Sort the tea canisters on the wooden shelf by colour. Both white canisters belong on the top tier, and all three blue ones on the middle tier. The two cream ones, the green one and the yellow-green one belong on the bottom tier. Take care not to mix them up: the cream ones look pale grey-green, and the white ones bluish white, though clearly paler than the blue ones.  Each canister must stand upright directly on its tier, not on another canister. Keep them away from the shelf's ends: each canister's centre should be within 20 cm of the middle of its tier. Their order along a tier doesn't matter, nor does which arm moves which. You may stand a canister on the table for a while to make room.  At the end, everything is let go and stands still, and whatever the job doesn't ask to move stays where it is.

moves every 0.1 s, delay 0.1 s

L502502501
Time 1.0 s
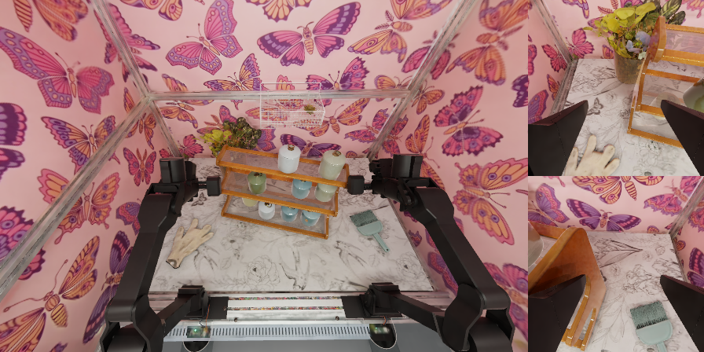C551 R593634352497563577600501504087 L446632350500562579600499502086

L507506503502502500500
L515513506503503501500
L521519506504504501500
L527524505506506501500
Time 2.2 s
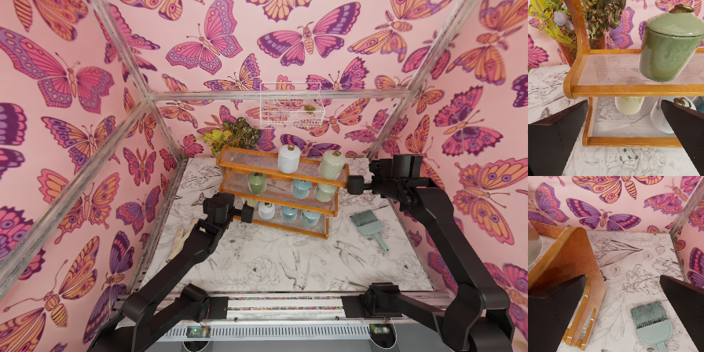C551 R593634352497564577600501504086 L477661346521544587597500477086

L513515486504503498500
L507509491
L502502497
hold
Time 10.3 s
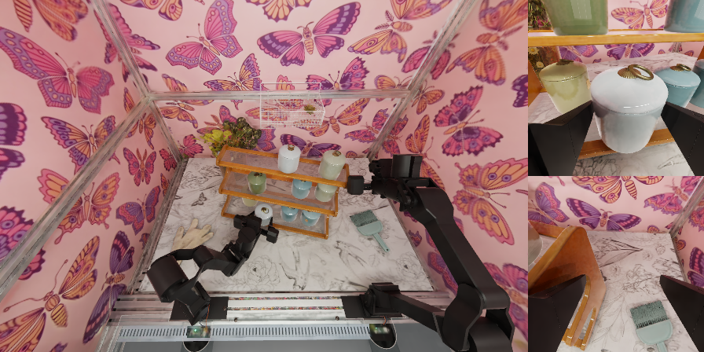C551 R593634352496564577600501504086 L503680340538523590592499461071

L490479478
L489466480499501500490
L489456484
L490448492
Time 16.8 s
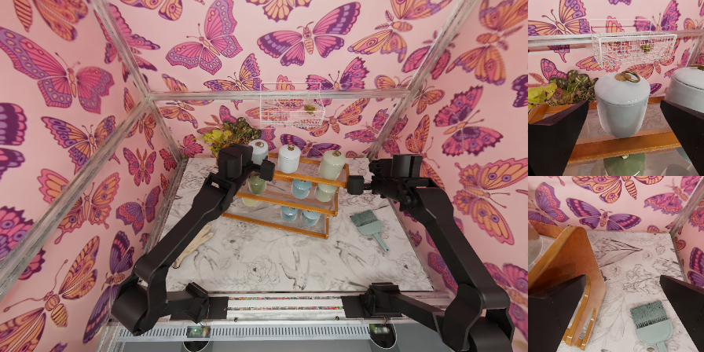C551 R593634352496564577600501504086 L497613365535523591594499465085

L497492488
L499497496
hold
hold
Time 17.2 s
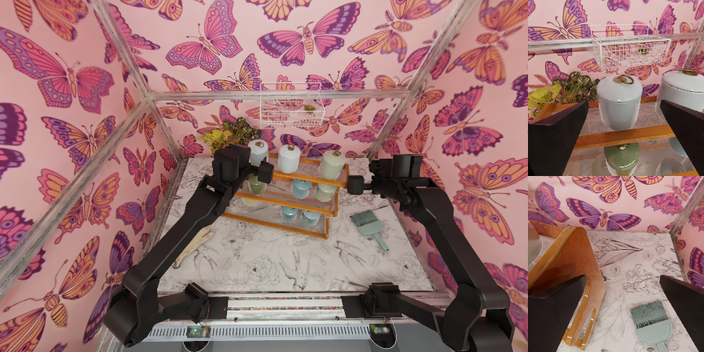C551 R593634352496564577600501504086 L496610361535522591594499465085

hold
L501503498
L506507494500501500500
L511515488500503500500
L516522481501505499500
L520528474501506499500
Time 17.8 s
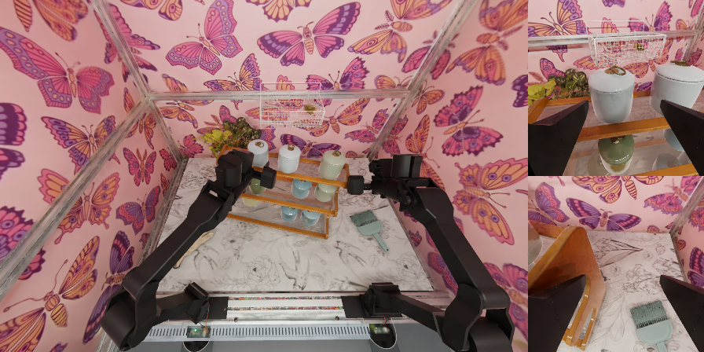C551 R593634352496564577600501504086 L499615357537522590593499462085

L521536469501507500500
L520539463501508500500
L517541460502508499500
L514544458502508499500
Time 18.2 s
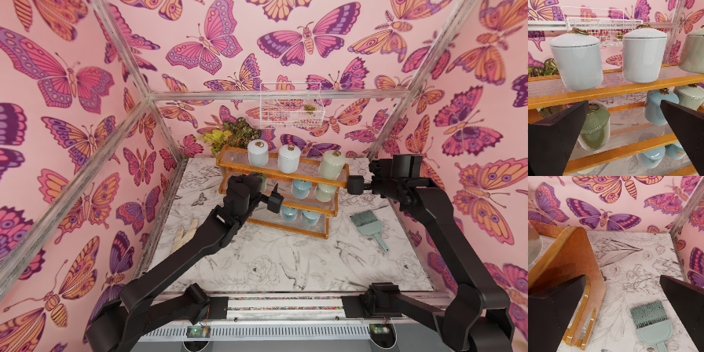C551 R593634352496564577600501504086 L507628344546520586588500453085

L511544458502508499500
L507542459501508499500
L502539463501507499500
L499535467501506499500
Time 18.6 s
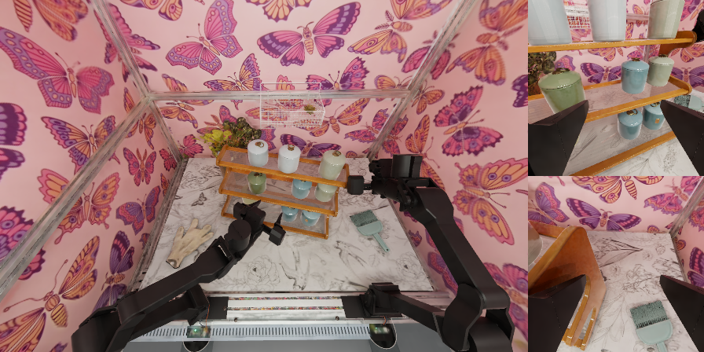C551 R593634352496564577600501504086 L511645326556518581582500443085

L498530473501505499500
L498522480500504499500
L498513488
L499505495
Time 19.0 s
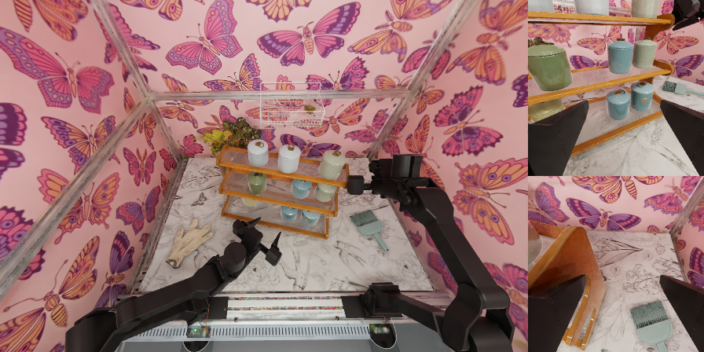C551 R593634352496564577600501504086 L510656316561516577578499438085

hold
hold
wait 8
L501500501
L504502504
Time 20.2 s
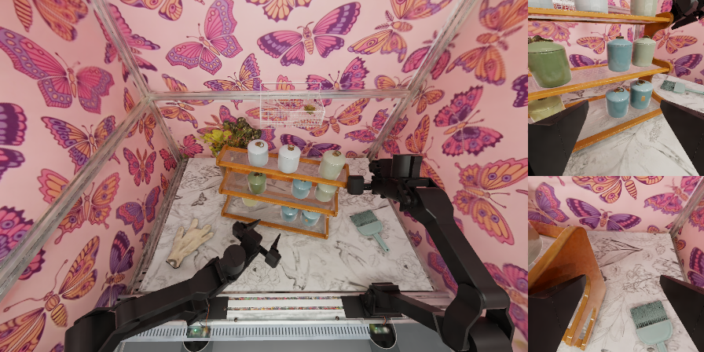C551 R593634352496564577600501504086 L510657316561516577578499438085

L508504508
L512506511
L515509515
L516513517501499500500
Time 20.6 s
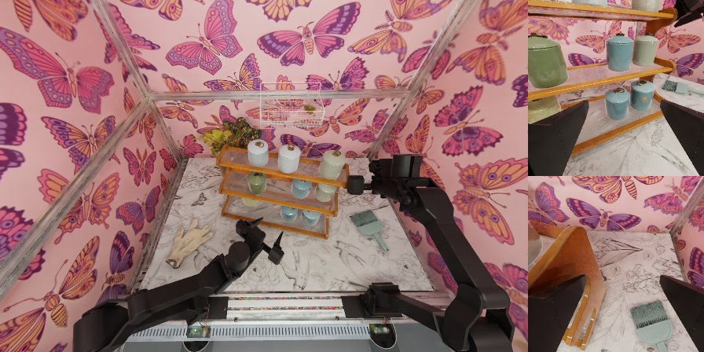C551 R593634352496564577600501504086 L513659319561517577579499438085

L516518519
L516522519
L515524520
L514526519500499500500
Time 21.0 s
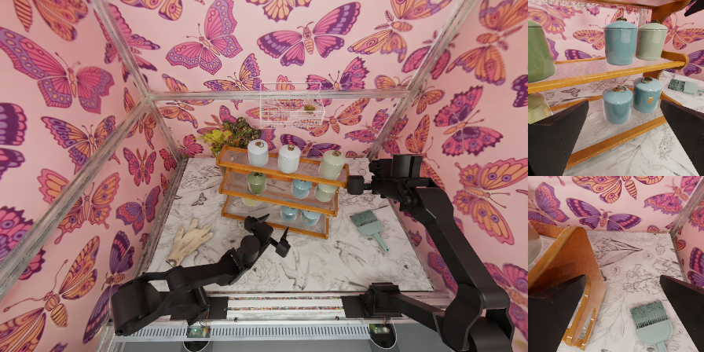C551 R593634352496564577600501504086 L519667327560516578579499439085

L511527517
L508527515
L505525511501500500500
L503522509
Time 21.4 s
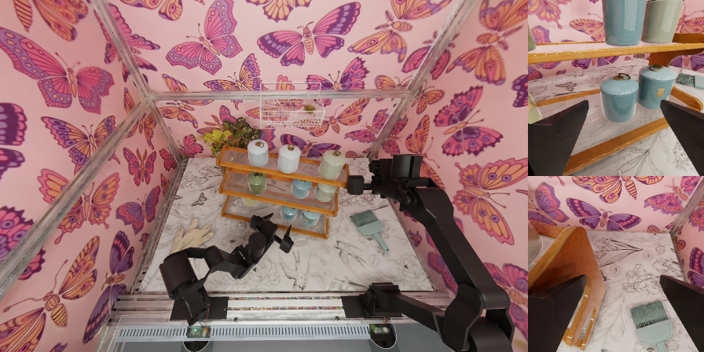C551 R593634352496564577600501504086 L523678333559517579580499440085

L502516507
L502511504500499500500
L501504501
hold
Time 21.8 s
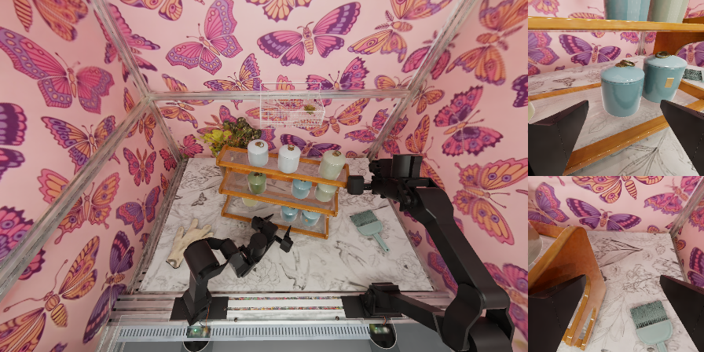C551 R593634352496564577600501504086 L524684335559516579580499440085

hold
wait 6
L504501505
L506502509
L508503510
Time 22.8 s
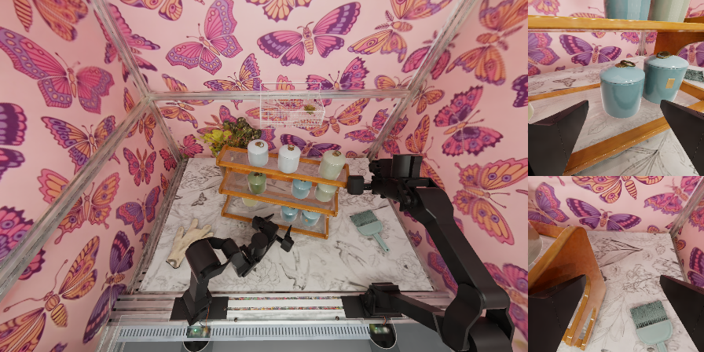C551 R593634352496564577600501504086 L524684336558516580581499441085

L508503510
L509502510
L508502511
L505501507
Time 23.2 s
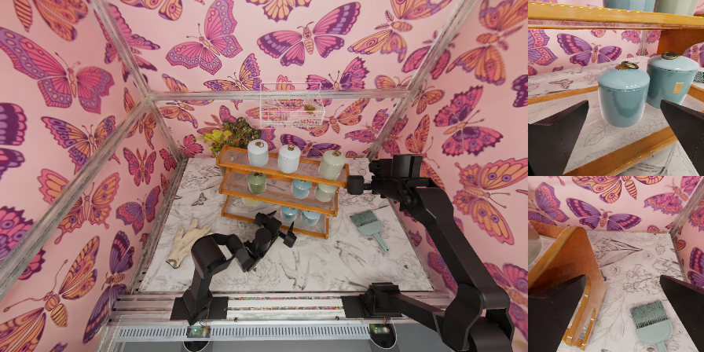C551 R593634352496564577600501504086 L528685340558516580581499441085

L505502505
L505502507
L505502506
L505502506
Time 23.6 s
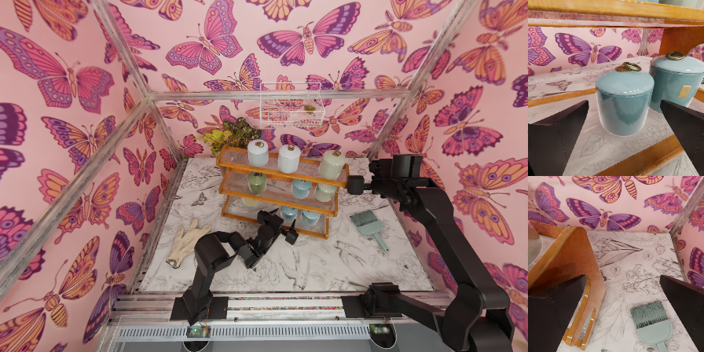C551 R593634352496564577600501504086 L529685343558516580581499441085

L505501506
L505501506
L503501504
L503501504
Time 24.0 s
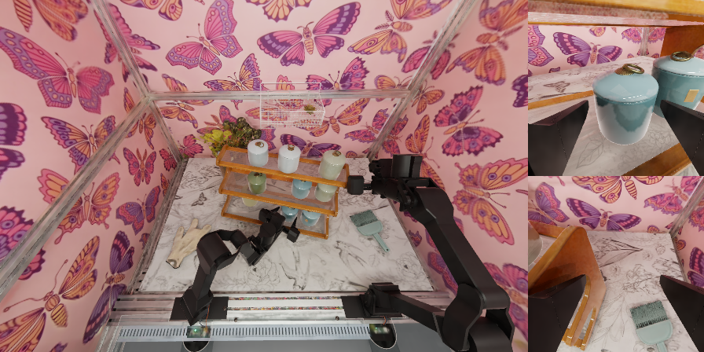C551 R593634352496564577600501504086 L531686345558516580581499441085

L503501504
L503501504
L503501504
L503500503
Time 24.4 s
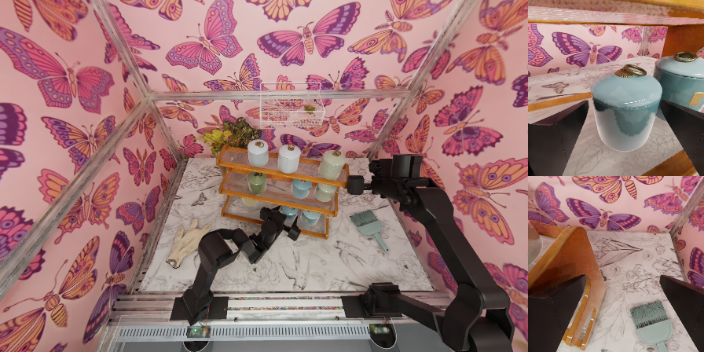C551 R593634352496564577600501504086 L532686347558516580581499441085

L501502502499500499472
L500501501500500499472
L500501500500500500484
L500500499500500500487
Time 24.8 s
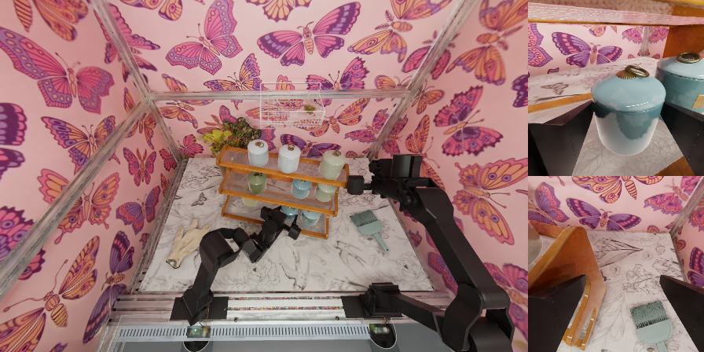C551 R593634352496564577600501504086 L533686348558516580581499441072

L500500500500500500487
L500501500500500500487
L501497499
L501492500
L500490500
L500489500
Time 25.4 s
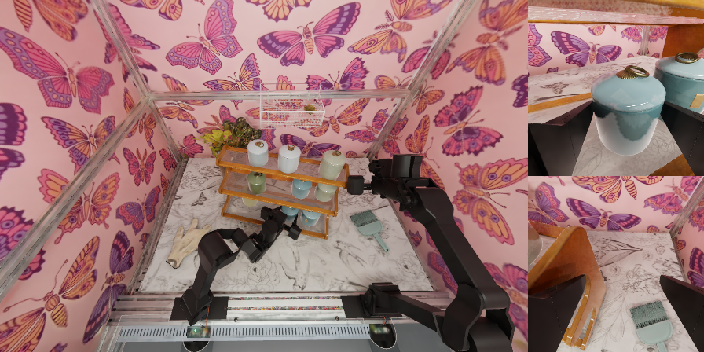C551 R593634352496564577600501504086 L533685347558517579581499441072

L500492501
L500496501
hold
L500498501
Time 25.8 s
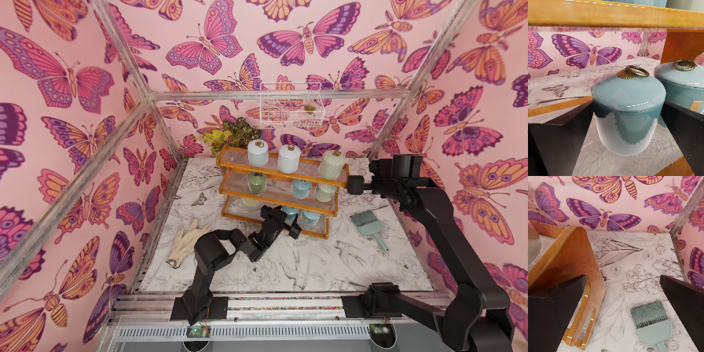C551 R593634352496564577600501504086 L533683348558517580581499441072

L501498500
L500498501
L501498501
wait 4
L496498495
L494498490
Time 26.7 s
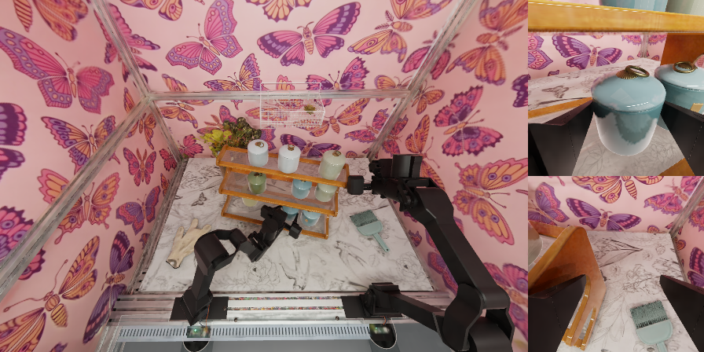C551 R593634352496564577600501504086 L533683348558516580581499441072

L493498487
L493498488
L493499487
L493498487
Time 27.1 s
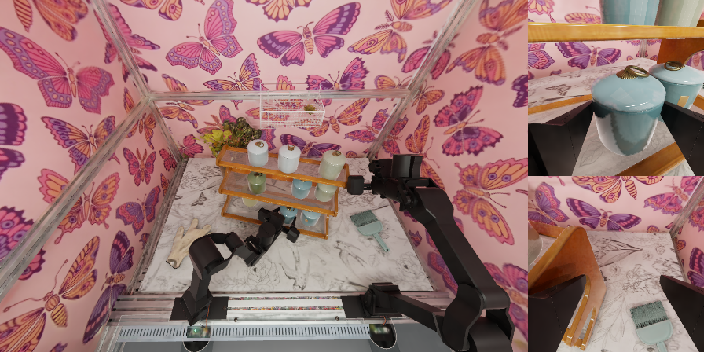C551 R593634352496564577600501504086 L530682343559516579581499441072

L493498487
L493498488
L493498488
L493497487
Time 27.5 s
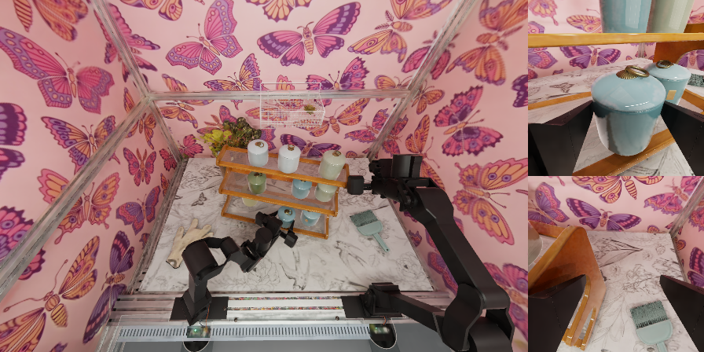C551 R593634352496564577600501504086 L527681338559516579581499441072

L493496487
L494495488
L491490485
L489485481499499500490
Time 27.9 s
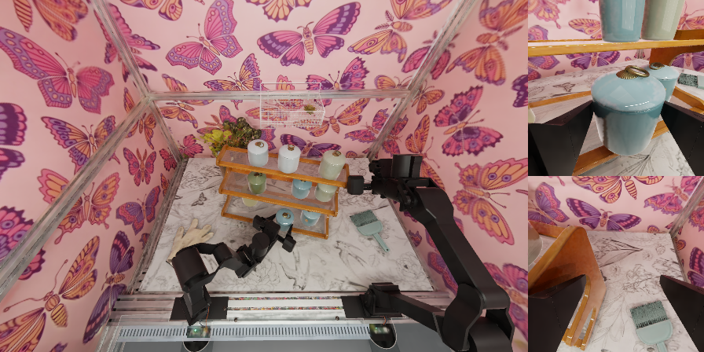C551 R593634352496564577600501504086 L525678333559515580581499441072

L487473481
L485461484500498500490
L486454493500497500490
L488452501500496500490
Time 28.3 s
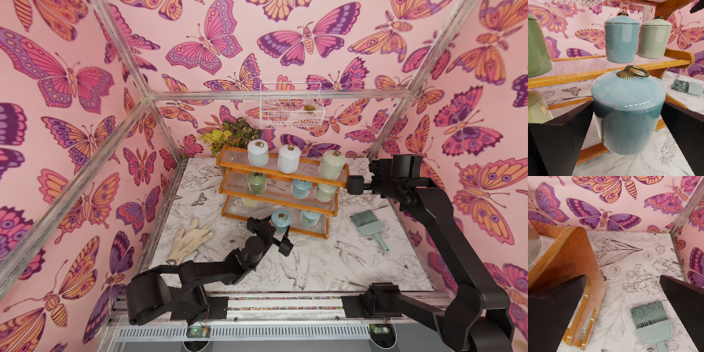C551 R593634352496564577600501504086 L520665327557516581582499442072

L492457513500495500490
L495464520500494500490
L498476520500495500490
L500487516500496500490
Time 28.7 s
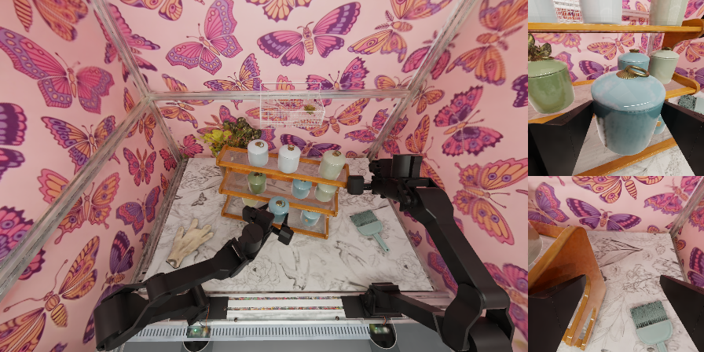C551 R593634352496564577600501504086 L517649332551515584586499448071

L501494514500497500490
L501495514500497500490
L501497515
L502498514500497500490
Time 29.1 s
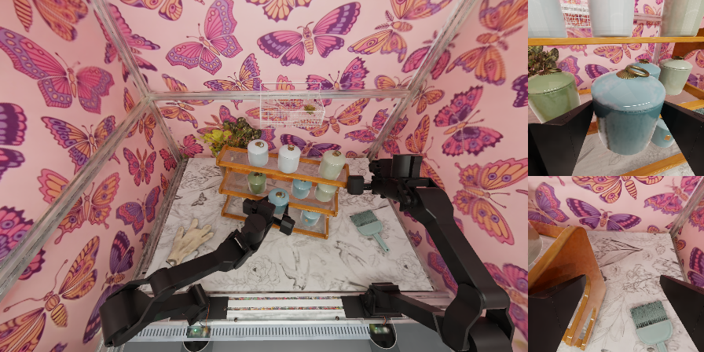C551 R593634352496564577600501504086 L517646338547515587588499452071

L502499514500497500490
L502500514500497501490
L502501515
L503501514500498500490
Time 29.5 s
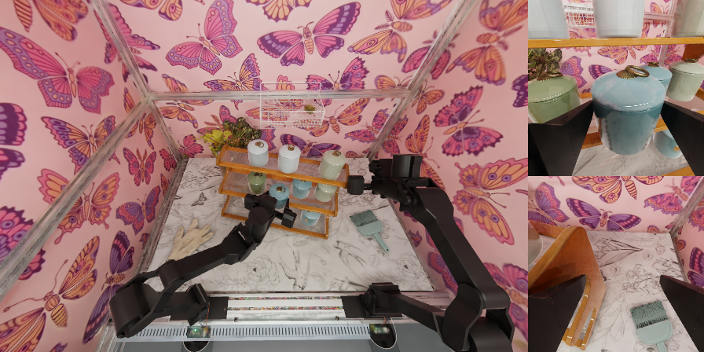C551 R593634352496564577600501504086 L518646344544515589590499456071

L502502509
L503502507
L502502509500499500490
L502502509
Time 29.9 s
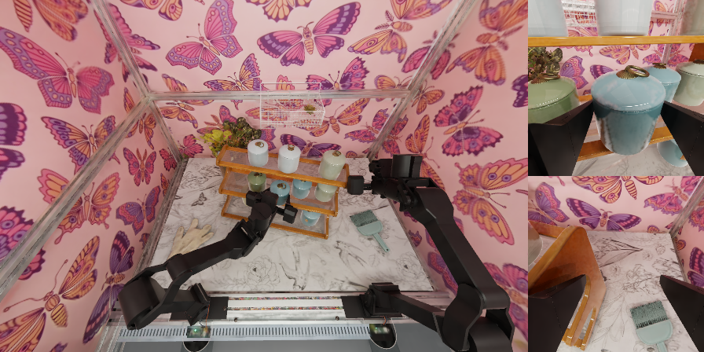C551 R593634352496564577600501504086 L519647348542515589590499457071

L502502508500498500490
L503502507
L503503507
L502502506
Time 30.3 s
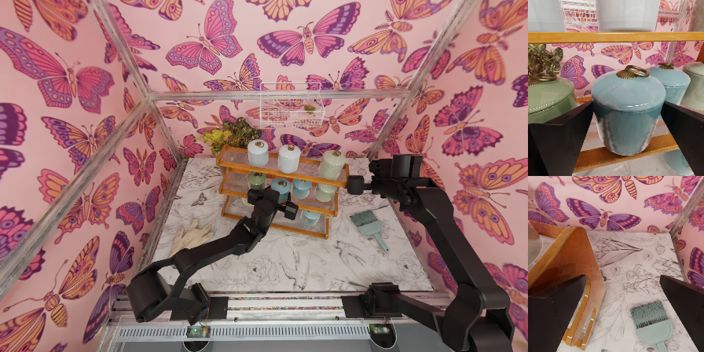C551 R593634352496564577600501504086 L520648351541515590591499459071

L501501504
L502501503
L502502504
L501503505
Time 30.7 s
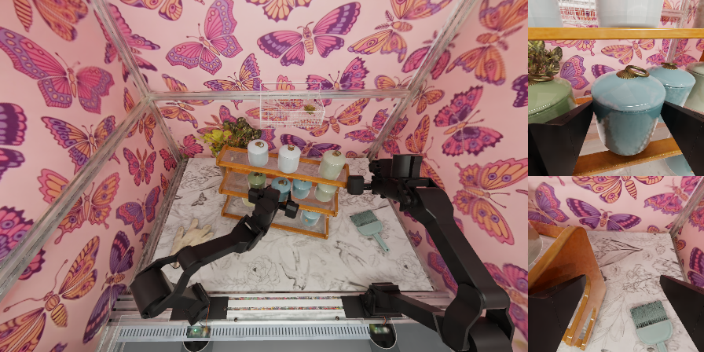C551 R593634352496564577600501504086 L521648352541515590591499459071

L501503504500499500490
L502503503
L502502503
L501504502
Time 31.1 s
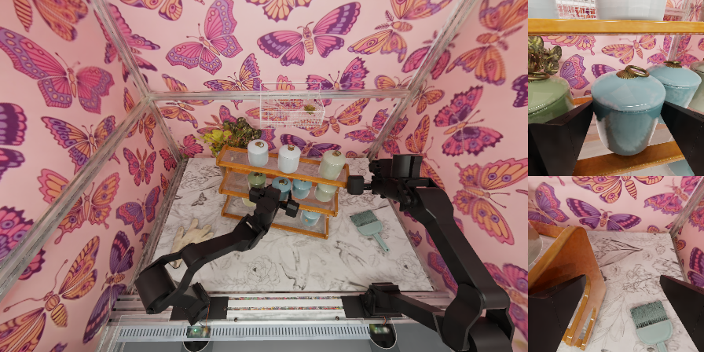C551 R593634352496564577600501504086 L521649354540515590592499460071

L501504501
L501505501
L501506501
L501506500
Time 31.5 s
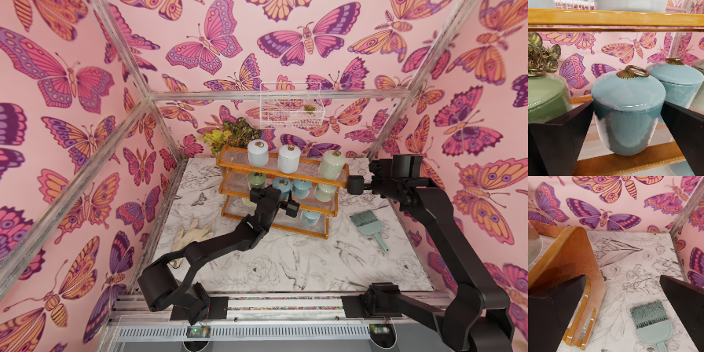C551 R593634352496564577600501504086 L522651354540515590592499460071

L500504501
L500505501
L500504500
L500504499
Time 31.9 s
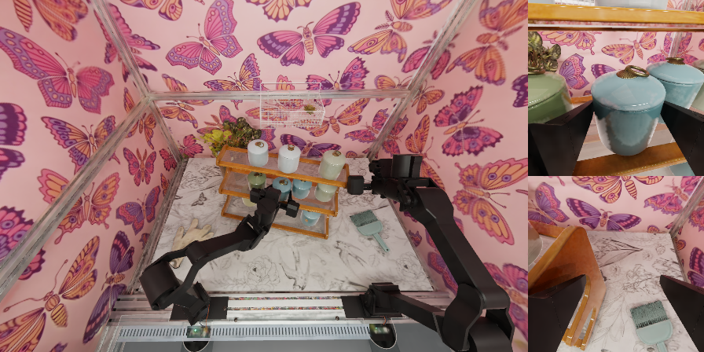C551 R593634352496564577600501504086 L522651355540514591592498460071

L499504500
L500504500
hold
hold
L500503500
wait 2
L500501500499500501516
L500501500499499500516
L499501500500499500513
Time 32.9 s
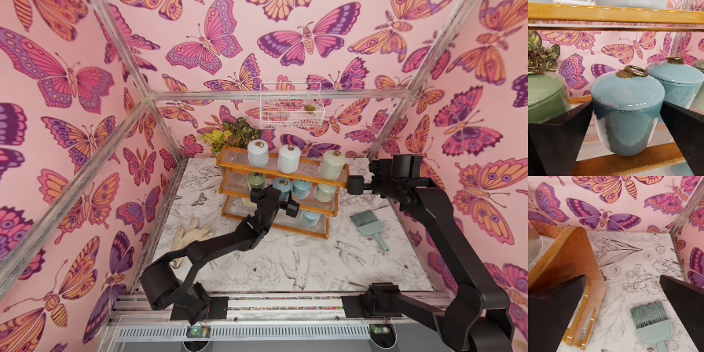C551 R593634352496564577600501504086 L522652355540515590592499460081

hold
L500497500
hold
L500498501
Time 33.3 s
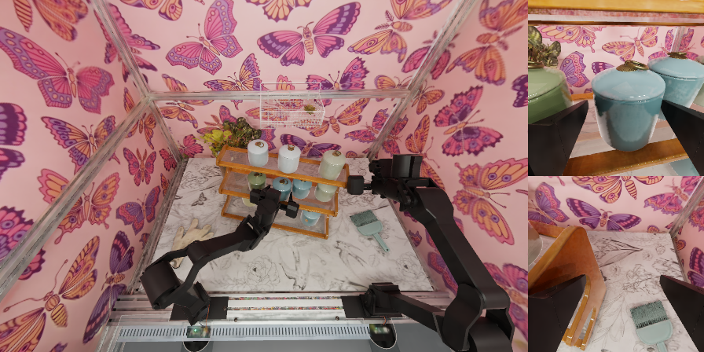C551 R593634352496564577600501504086 L521652355539515591592499460086

hold
L498494493500501500500
L494490486500502501500
L490484477500503501500
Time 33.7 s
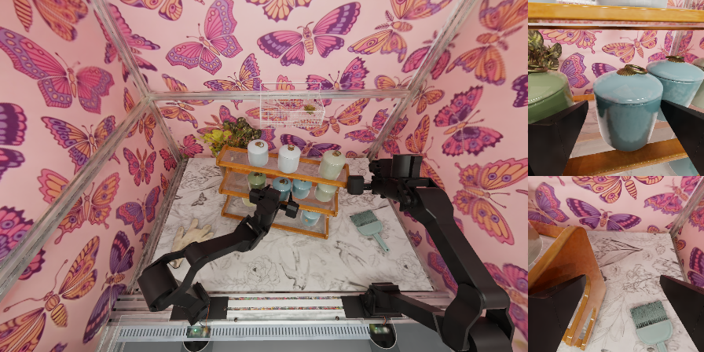C551 R593634352496564577600501504086 L521651353540515590592499460086

L488480471500504501500
L486476466500505500500
L485474464500505500500
L487478469500504500500
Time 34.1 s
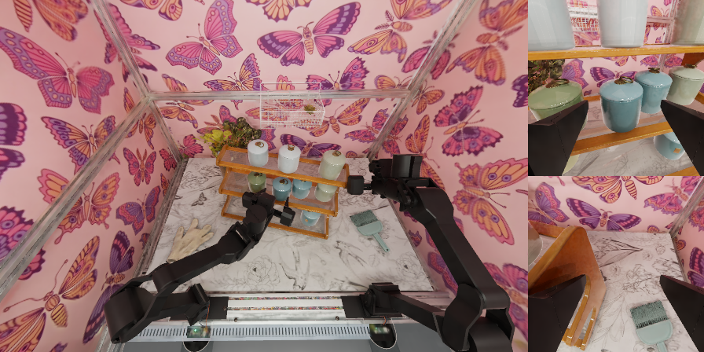C551 R593634352496564577600501504086 L516641341545515588589499455086

L489483474500504500500
L494492487
L498497496
hold
